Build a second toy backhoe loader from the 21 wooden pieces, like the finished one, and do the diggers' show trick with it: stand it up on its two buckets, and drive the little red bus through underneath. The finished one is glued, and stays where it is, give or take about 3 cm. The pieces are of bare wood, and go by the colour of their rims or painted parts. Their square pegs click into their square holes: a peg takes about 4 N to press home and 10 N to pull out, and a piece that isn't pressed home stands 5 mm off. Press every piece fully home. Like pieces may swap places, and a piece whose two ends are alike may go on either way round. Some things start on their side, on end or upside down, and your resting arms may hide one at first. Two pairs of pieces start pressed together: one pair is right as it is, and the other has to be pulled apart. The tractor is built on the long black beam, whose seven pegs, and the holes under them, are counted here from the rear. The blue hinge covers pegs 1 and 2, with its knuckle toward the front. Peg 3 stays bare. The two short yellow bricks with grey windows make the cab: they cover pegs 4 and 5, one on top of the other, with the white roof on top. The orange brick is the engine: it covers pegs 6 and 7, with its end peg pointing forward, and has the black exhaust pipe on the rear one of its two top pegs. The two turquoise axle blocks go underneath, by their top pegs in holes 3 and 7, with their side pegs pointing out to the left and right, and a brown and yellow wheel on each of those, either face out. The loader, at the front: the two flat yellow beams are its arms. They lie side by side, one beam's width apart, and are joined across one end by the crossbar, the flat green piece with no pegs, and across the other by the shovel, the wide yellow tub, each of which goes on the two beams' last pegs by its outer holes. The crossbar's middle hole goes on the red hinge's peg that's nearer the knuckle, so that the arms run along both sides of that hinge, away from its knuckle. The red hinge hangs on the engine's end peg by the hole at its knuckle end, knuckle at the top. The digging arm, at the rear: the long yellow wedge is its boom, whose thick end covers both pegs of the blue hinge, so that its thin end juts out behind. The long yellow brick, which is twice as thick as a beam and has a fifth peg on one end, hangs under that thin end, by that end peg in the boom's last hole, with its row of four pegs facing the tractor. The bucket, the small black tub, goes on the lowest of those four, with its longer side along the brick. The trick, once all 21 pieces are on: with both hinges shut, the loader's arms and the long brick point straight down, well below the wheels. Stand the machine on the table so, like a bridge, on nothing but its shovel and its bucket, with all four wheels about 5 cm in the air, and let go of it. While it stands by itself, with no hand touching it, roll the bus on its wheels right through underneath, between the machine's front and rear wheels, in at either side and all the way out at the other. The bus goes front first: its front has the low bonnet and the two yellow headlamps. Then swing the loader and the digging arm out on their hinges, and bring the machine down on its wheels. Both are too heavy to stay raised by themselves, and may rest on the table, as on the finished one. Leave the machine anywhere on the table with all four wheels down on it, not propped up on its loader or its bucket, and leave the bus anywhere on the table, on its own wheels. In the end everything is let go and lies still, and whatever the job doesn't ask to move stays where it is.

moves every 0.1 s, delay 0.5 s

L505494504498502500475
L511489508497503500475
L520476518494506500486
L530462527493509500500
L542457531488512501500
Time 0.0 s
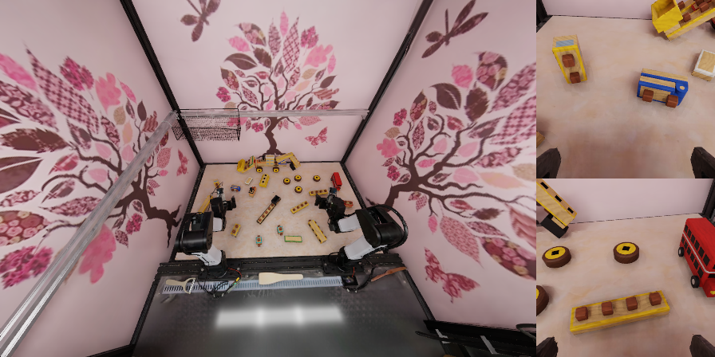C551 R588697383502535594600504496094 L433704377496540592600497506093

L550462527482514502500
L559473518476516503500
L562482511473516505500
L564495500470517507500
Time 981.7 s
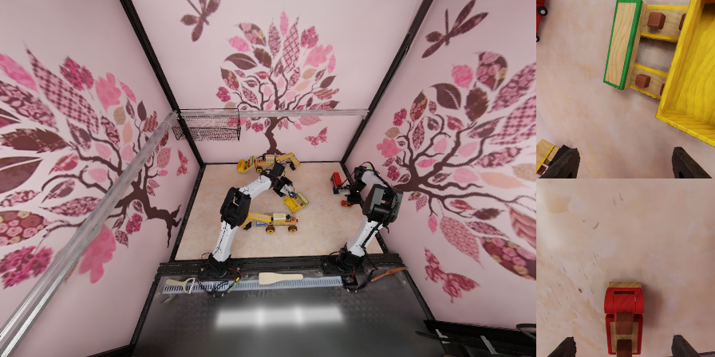C551 R621707373504600498515501599067 L532695388560578518441558444065

R498494500
R498495500
R498496500
R499497500
R499497500
R498497500
R499497500
R499497500
R499497500
R499497500
R499497500
R499497500
R499497500
R499497500
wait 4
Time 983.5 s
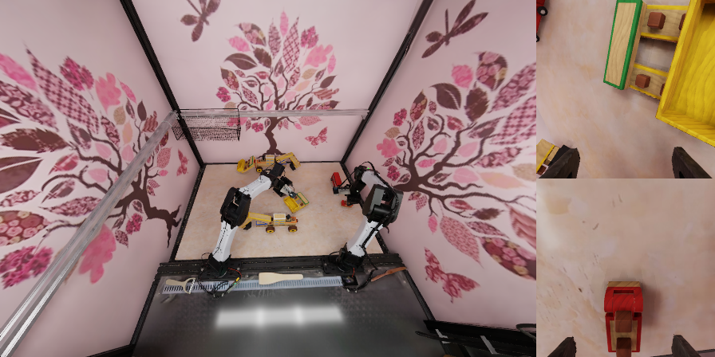C551 R621706374504600499515500599067 L532695388560578518441558444065

R499507499
R499514498
R500521499
R501525502
R502523505
R502523506
R502520506
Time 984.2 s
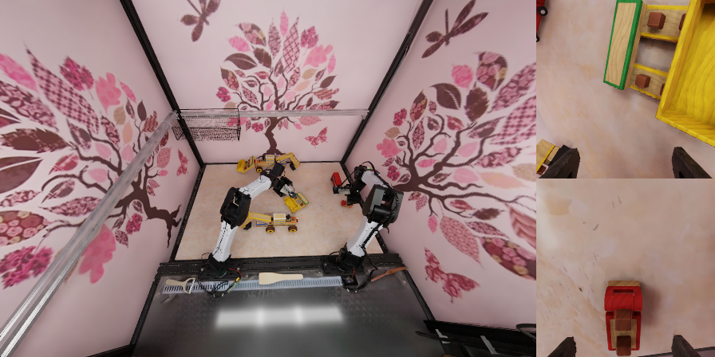C551 R620707373504600498515501599067 L532695388560578518441558444065

R502519505
R502517503
R501516502
R501514501
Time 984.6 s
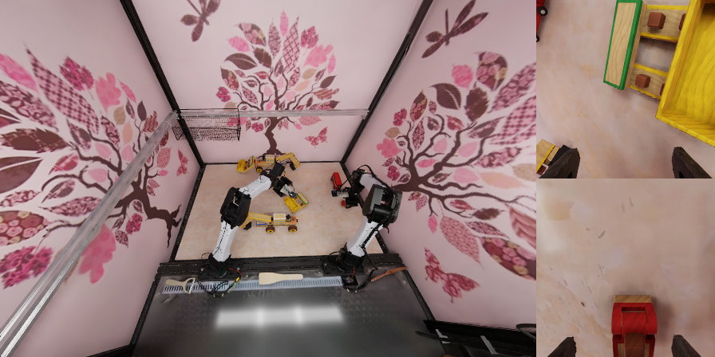C551 R620712372504600499515501599067 L532695388560578518441558444065

R501514500
R500514500497501501500
R500514500497501501500
R500513500497501501500
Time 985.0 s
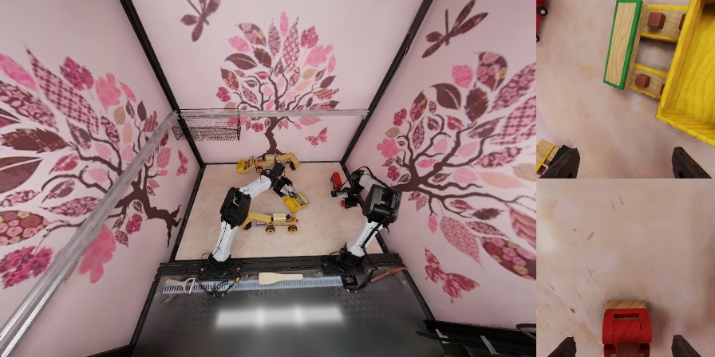C551 R621714373505600501515498599067 L532695388560578518441558444065

R500513500
R500512500
R500512500
R500512500
R500512500
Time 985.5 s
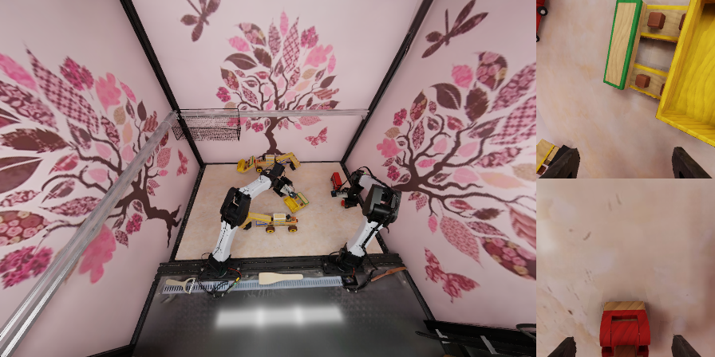C551 R621714373505600501516498599067 L532695388560578518441558444065

R500512500
R500510500
R501506501
R501501502
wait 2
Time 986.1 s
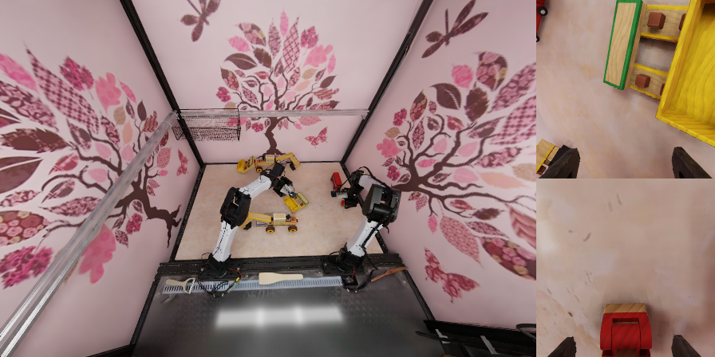C551 R621716373504600500516500599067 L532695388560578518441558444065

hold
R501500501501500500460
R501500501501500500460
R501500501500500500460
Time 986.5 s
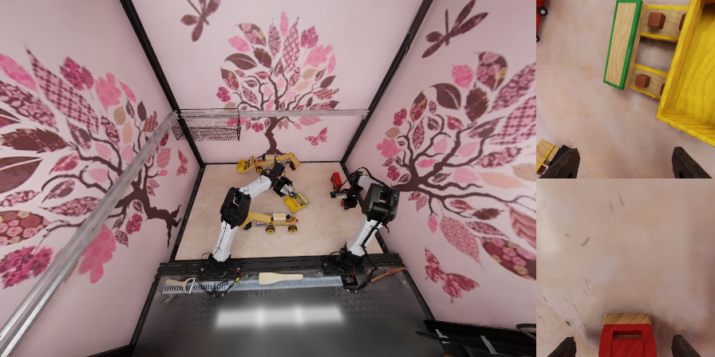C551 R621717373504600499516501599067 L532695388560578518441558444065

R500500500500500500469
R500500500500500500470
R500500500500500500470
hold
hold
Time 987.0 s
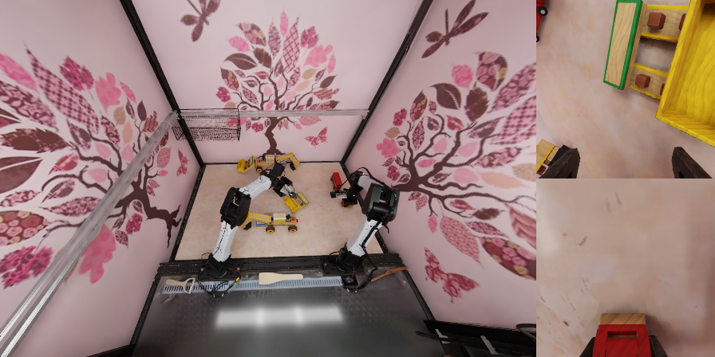C551 R621717373504600499516500599031 L532695388560578518441558444065

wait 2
R500490500
R500480499
R500466499
R500453500
R489450498501505500490
R478451495501511500490
R457463489501521501490
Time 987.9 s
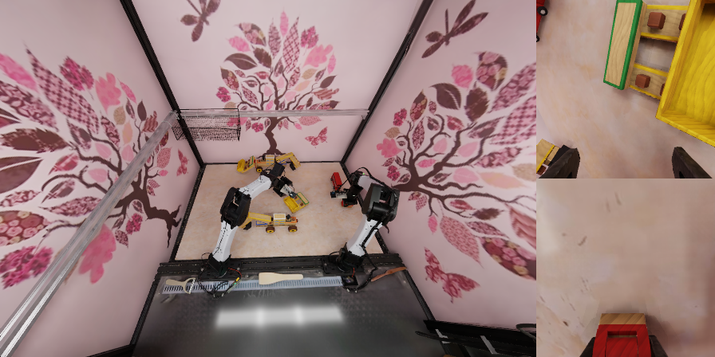C551 R621717373504600499516500599031 L532695388560578518441558444065

R445475487501529501490
R439485481501537501490
R438492477500542502490
R442496474501546501490
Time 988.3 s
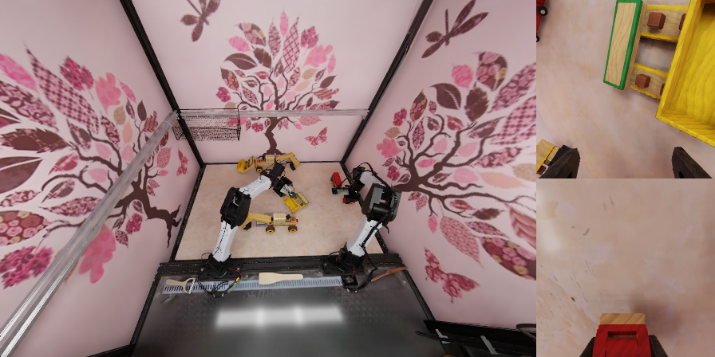C551 R619707374504600498519501598031 L532695388560578518441558444065

R445497474502547501490
R448499471503549501490
R450500471504549501490
R453502469505550501490
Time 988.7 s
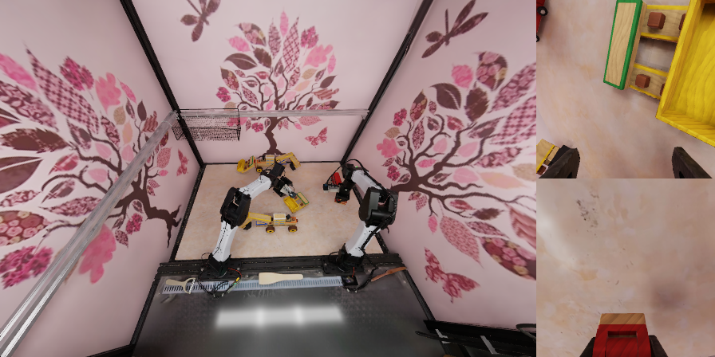C551 R600703371504600496543502590031 L532695388560578518441558444065

R454504467505551501490
R461504468505549502490
R466505470505547502490
R475509479505539503490
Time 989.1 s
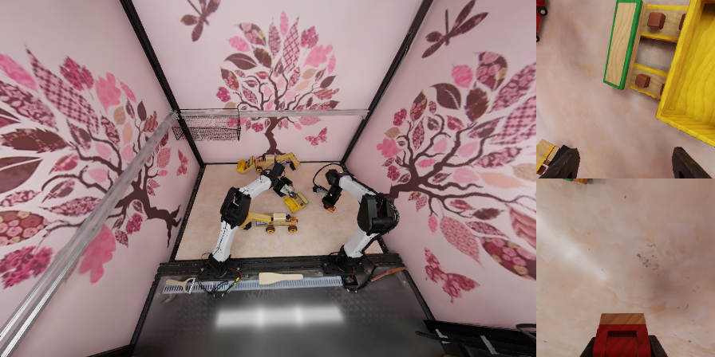C551 R582705361504600492575502566031 L532695388560578518441558444065

R481513486505530503490
R487514495505521503490
R490513501505514504490
R492509505505508504490
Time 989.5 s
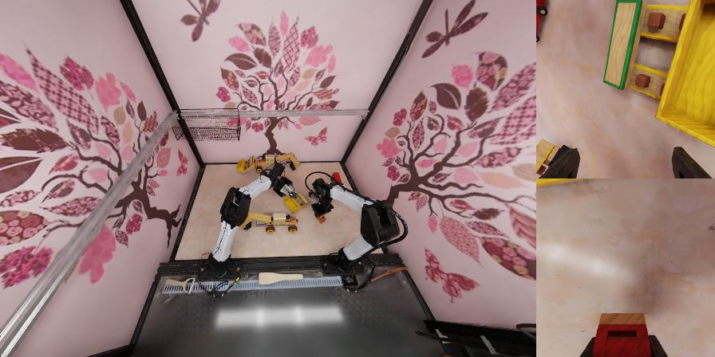C551 R571708349504600492595498530031 L532695388560578518441558444065

R493507506504505504490
R494505505503503503490
R494505503502502503490
R495506501
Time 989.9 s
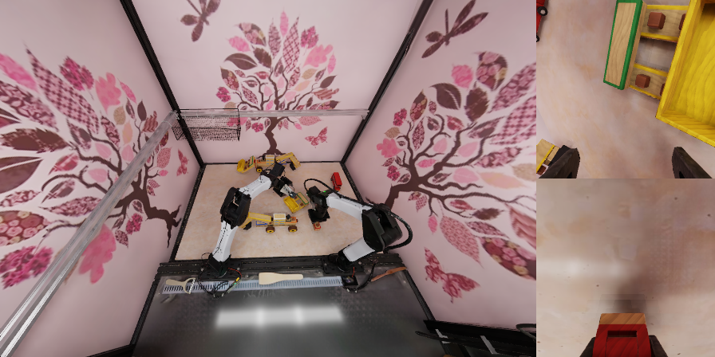C551 R568714344504600492600497508031 L532695388560578518441558444065

R496507500
R496505501
R496503501
R496501501
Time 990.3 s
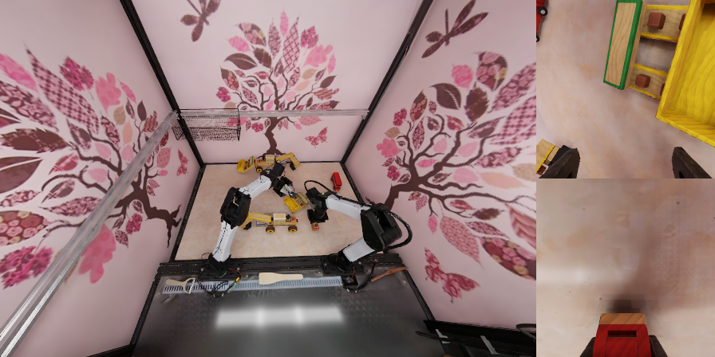C551 R567716345502600495600498504031 L532695388560578518441558444065

R496501501
R497500500
R497501500
R497500500
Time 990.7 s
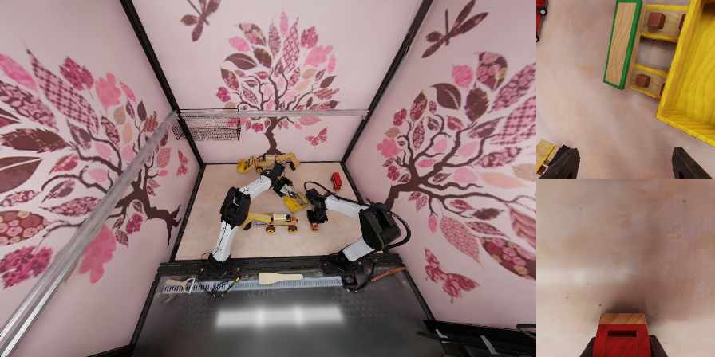C551 R567717345502600495600498503031 L532695388560578518441558444065

R497500500
R497501500
R497500500
R497500500
R497500500
R497500500
R497500500501500502534
R497501500501500502534
R498500500501500501529
R498499501
R499488501
R499478501
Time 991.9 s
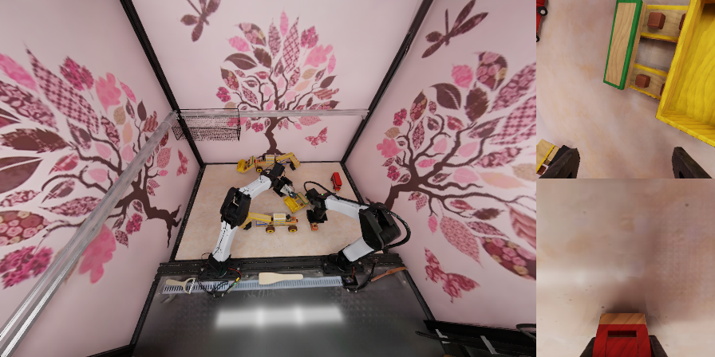C551 R566717345501600495600499503035 L532695388560578518441558444065

R499463501
R498449504
R498442508506498504500
R500442509507496505500
R498462522516488509500
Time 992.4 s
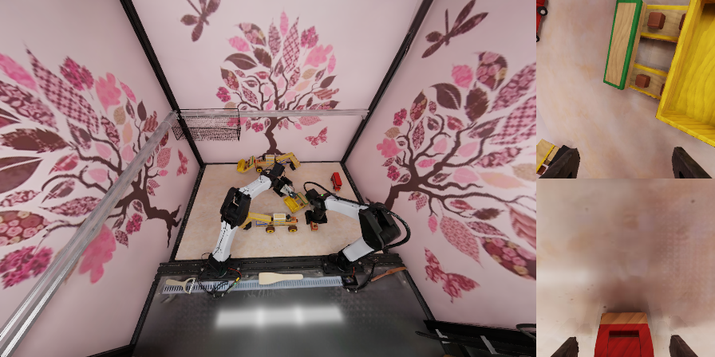C551 R566717344502600494600499503064 L532695388560578518441558444065

R494479536526481513500
R494493547536476514500
R492498556543472514500
R491491561549471510500
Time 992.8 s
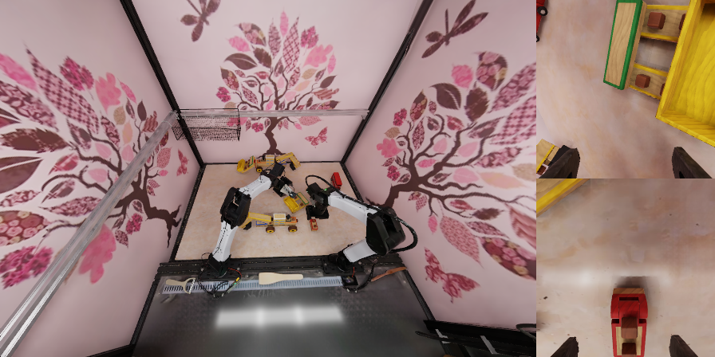C551 R565704347499600498600501504064 L532695388560578518441558444065

R490482565553471508500
R490483559547477505500
R491487554539483504500
R491489544529489503500
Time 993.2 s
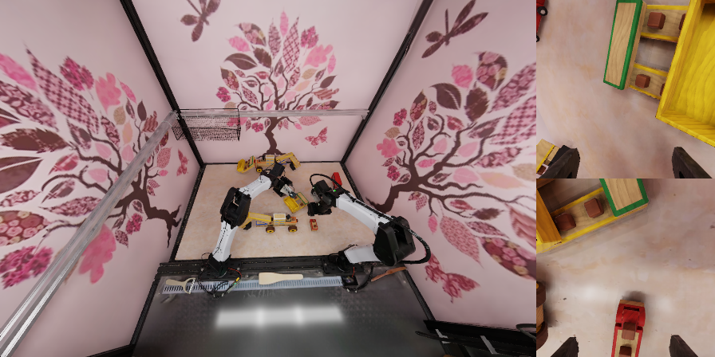C551 R564701354486597519597510522064 L532695388560578518441558444065

R493492536521493503500
R495488527515496503500
R497485521512497503500
R498484517511498502500
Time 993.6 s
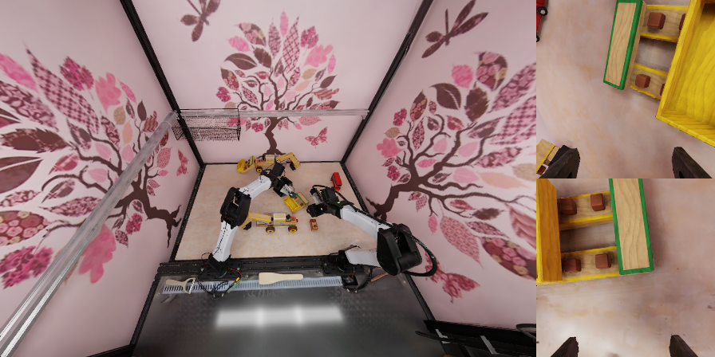C551 R563704364473585546589504545064 L532695388560578518441558444065

R498486514509499502500
R499487512508499502500
R499489511507499502500
R499489510507499501500
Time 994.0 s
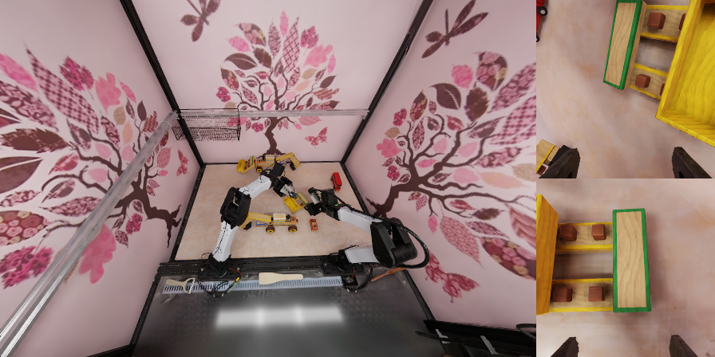C551 R561706369469580552587501550064 L532695388560578518441558444065

R500489510507499501500
R500489510506499501500
R500489510506500502500
R500489510506500502500
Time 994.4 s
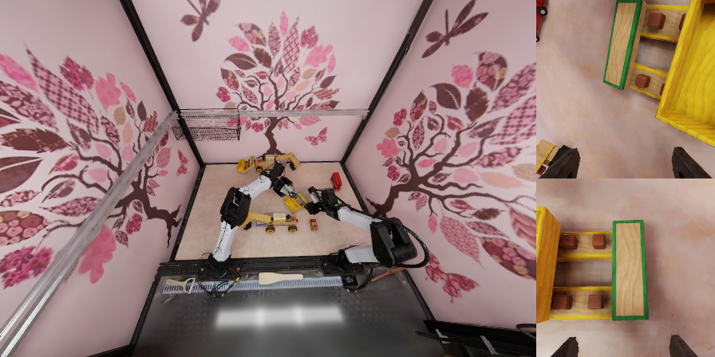C551 R561705370469578554586500550064 L532695388560578518441558444065

R500489510506500502500
R500489510506500502500
R500489510506500502500
R500489510506500502500
R499490509506500501500
R499492507505499501500
R499494505504499501500
R499496503
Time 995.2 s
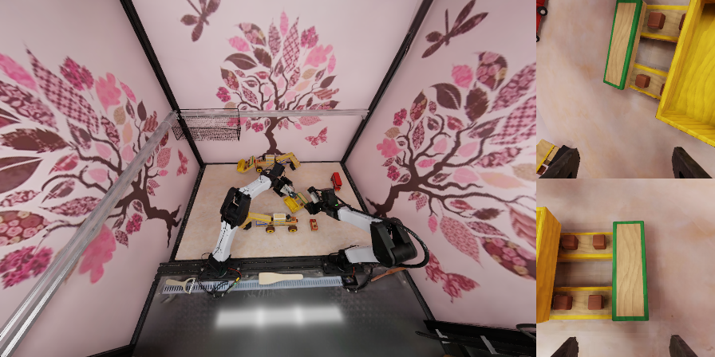C551 R561705371468578554586500551064 L532695388560578518441558444065

R500497502
R500498501
hold
hold
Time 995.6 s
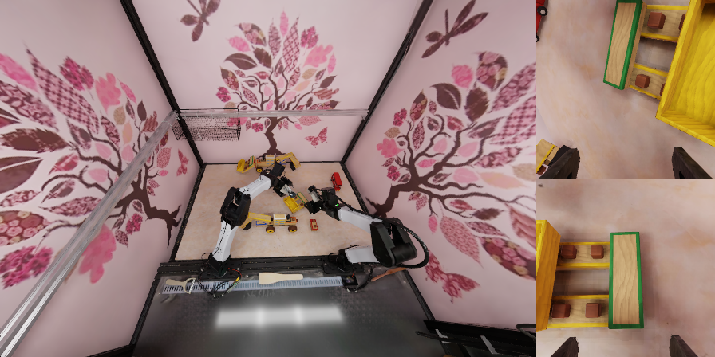C551 R561703372468576557586499551064 L532695388560578518441558444065

R497501504
R494504508
R489509515501499499500
R486512522
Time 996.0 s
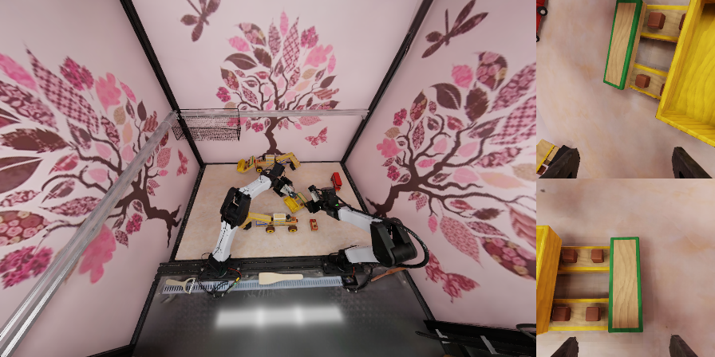C551 R561702373467575557586499551064 L532695388560578518441558444065

R484509527503500499500
R484504531506501500500
R488498528507502501500
R491497523506502501500
R493494519505502501500
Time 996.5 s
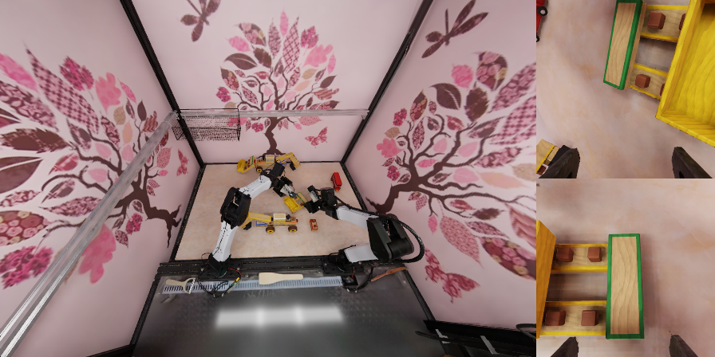C551 R559708374467577554586500552064 L532695388560578518441558444065

R493495516504502500500
R495496513503502500500
R496496510503502499500
R497496508
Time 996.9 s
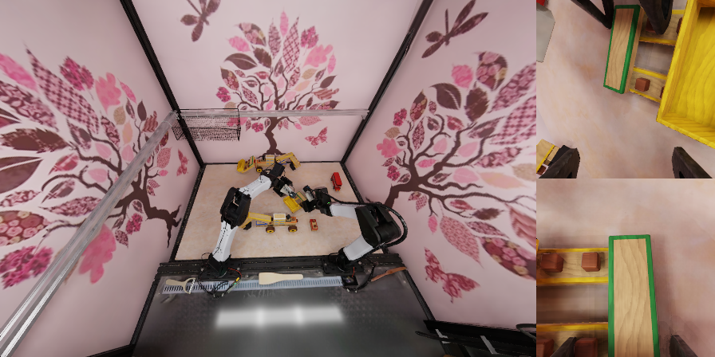C551 R556712379467577555585499552064 L532695388560578518441558444065

R498496507
R498496507
R498496507
R498496506
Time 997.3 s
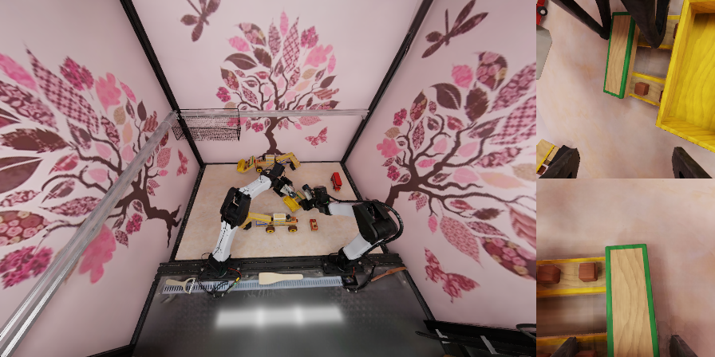C551 R555712381466575557585499552064 L532695388560578518441558444065

R498496507
R498496507
R498496507
R498496506
R498496507
R498496506
R498497505
R498497505
R499497505
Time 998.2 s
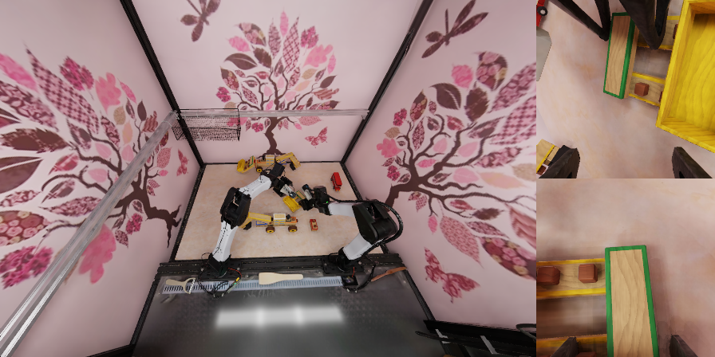C551 R555712382467575557585498552064 L532695388560578518441558444065

R499497505
R499497505
R499497505
R498496505
R498497504
R499497503
R499497503
R499497503
R499497502
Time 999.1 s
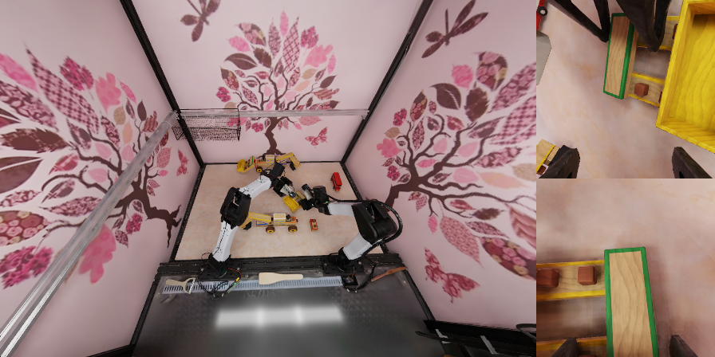C551 R555712382467575558586498551064 L532695388560578518441558444065

R499497502
R499497502
R499497502
R499497502
R499497502
R499497502
R499497502
R500498501
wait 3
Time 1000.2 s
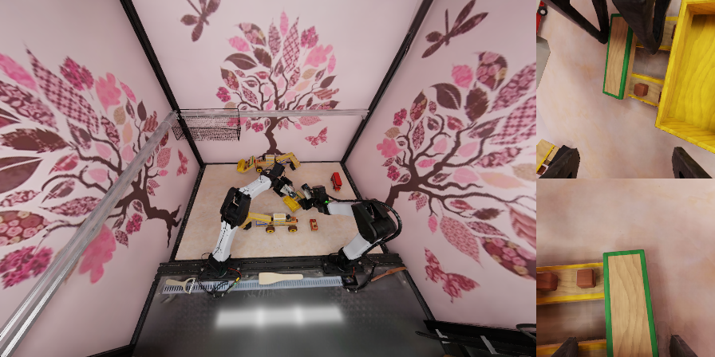C551 R554712383468575558586497551064 L532695388560578518441558444065

R500500502500498500500
R501499505
R500500507500496500500
R499501506499494500500
R500504504498493500500
R500505501498494499500
R499505499498494499500
